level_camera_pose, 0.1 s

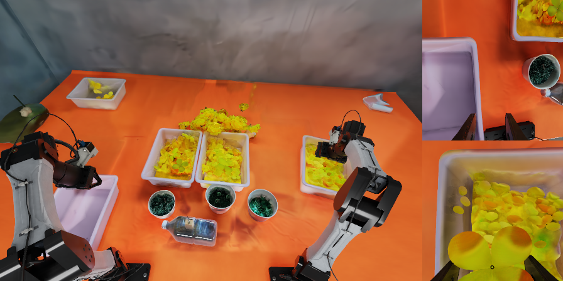R 539 689 536, 14 87 48, 96 1 -29, 70. L -378 589 326, 18 93 31, 98 -16 -9, 33. Camera 834, 2 75 66, 100 -3 0
R635672384514587548596501471070 L405647331518593531598484491033

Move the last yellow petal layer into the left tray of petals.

R635670384515586549596500471065 L405647331518593531598484491032
